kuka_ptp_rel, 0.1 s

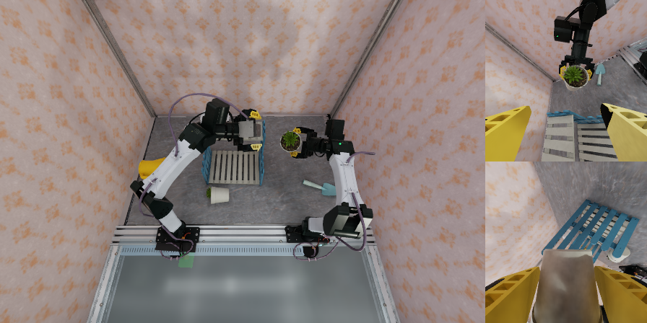R joints -7 77 76 -50 -46 92, 338 -223 280, 52 66 -54, -78 11 -61, 75. L joints -37 95 112 -41 32 48, 296 -60 409, 24 -90 -37, -86 -2 -51, 92. Camera -160 -4 985, 50 0 -87, 0 -100 -1

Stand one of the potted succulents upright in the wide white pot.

R: PTP_REL {A1 0.79, A2 -1.35, A3 -0.94, A4 1.27, A5 0.01, A6 2.66}
R: GRIP(64.1)
L: PTP_REL {A1 -0.11, A2 0.42, A3 -0.82, A4 1.67, A5 1.12, A6 0.41}
L: GRIP(93.0)
